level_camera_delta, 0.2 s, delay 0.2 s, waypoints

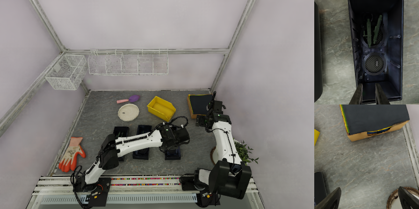R 299 713 428, 11 88 47, 98 -1 -21, 91. L 64 767 314, 7 95 31, 100 -7 -3, 20. Camera 877, -1 78 63, 100 1 0

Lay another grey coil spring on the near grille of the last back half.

R500500500500500500501 L360450530505495503572
